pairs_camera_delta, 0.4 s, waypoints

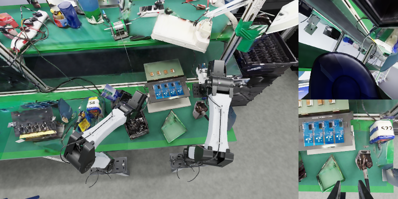R 243 -41 781, -3 3 100, 100 -8 3, 29. L -186 -19 874, -62 -43 65, -52 85 7, 65. Camera 980, -2 -47 -88

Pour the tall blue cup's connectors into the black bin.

R: position x=+0 y=+1 z=+0 rotation rx=-0.3 ry=+0.0 rz=-0.2 grip=+1 | L: position x=+0 y=-42 z=+33 rotation rx=+19.0 ry=+25.0 rz=-27.7 grip=-17
